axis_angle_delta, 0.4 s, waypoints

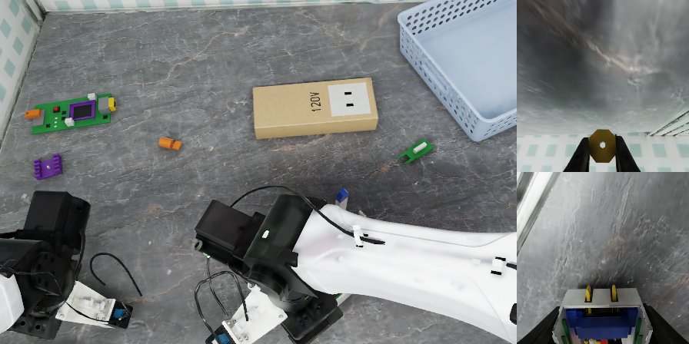R 148 28 50, -1 2 -100, 75 66 0, 72. L 141 383 47, 6 50 -86, -99 13 1, 23. Camera -1 5 713, 47 11 -88, 6 -99 -9

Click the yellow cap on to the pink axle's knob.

right position: 3.7 2.1 0.0; rotation: -0.03 0.00 -1.00 31.1; gripper: 6.2
left position: 0.0 0.0 0.0; gripper: 1.3
